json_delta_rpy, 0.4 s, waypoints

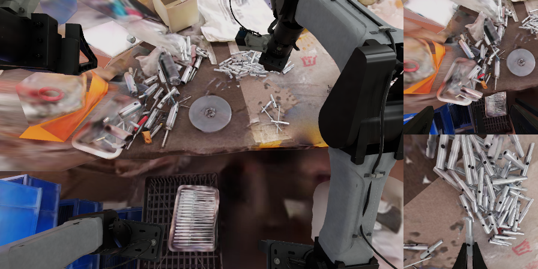R 501 -116 72, 22 3 -97, 92 -34 20, 8. L 276 274 301, 48 0 -88, -1 -100 -1, 92. Camera 53 1 545, 40 10 -91, 12 -99 -6

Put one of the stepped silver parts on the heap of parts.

{"right": {"position": {"x": 53.5, "y": 44.9, "z": -35.4}, "rotation": {"roll": -2.8, "pitch": -7.7, "yaw": 17.2}, "grip": 0.00}, "left": {"position": {"x": 0.0, "y": 0.0, "z": 0.1}}}
